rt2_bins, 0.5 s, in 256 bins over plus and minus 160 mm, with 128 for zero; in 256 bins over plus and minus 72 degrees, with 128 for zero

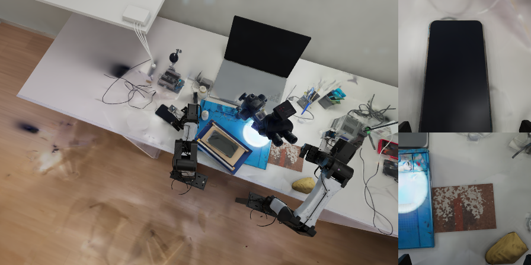R 281 -278 300, 47 0 -88, -1 -100 -1, 95. L 301 418 60, 21 66 -72, 96 -28 3, 94. Camera -64 145 1220, 27 10 -96, 34 -94 0

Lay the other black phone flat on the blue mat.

0 128 128 128 128 128 128 0 123 129 104 128 131 129 0
